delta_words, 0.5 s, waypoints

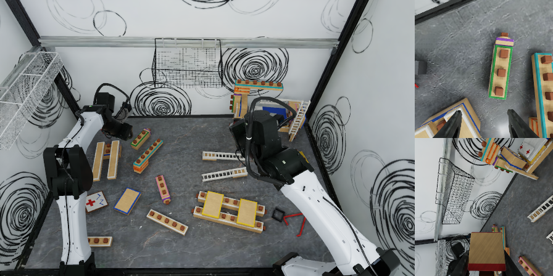R 95 532 485, -23 42 88, 38 87 -31, 31. L -349 799 679, 13 91 40, 93 3 -35, 53. Camera 897, 1 77 64, 100 -1 0

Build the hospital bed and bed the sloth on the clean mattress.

R right 1 tipaway 0 close 31 L right 32 down 18 away 10 tipnear 1 cw 6 tipright 1 close 1
